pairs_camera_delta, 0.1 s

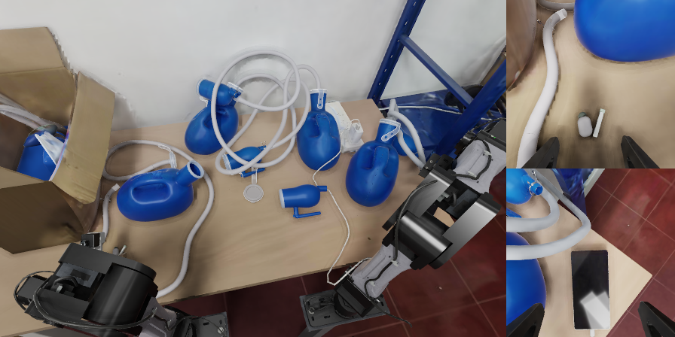R 511 42 775, 27 30 92, 75 54 -39, 92. L -375 237 774, 0 -29 96, 100 -2 -1, 59. Camera 793, 0 -60 -80

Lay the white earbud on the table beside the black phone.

R: position x=+0 y=+0 z=+0 rotation rx=+0.1 ry=-0.1 rz=+0.0 grip=+1 | L: position x=+4 y=-1 z=-9 rotation rx=+1.4 ry=+1.4 rz=+2.2 grip=-1
